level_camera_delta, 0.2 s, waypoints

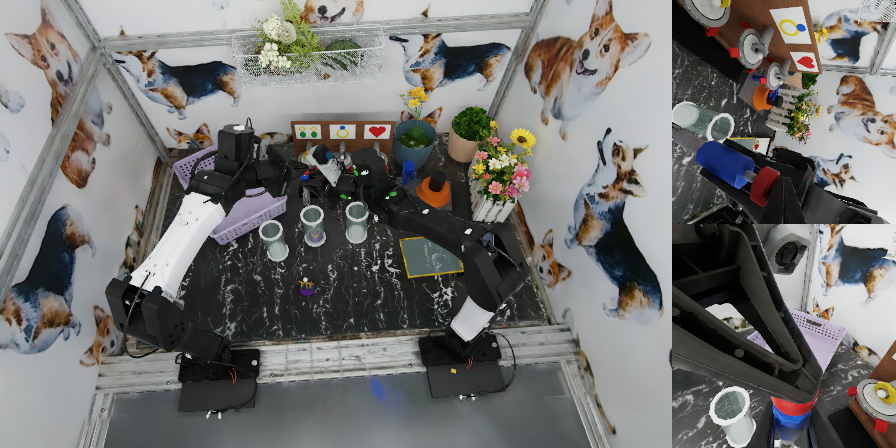R -87 698 556, -89 25 37, 38 -3 93, 21. L -92 646 554, 69 47 55, 35 -88 31, 0. Camera 977, -2 85 52, 100 2 0

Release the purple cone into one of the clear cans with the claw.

R504512495494500494479 L499488501504501498500
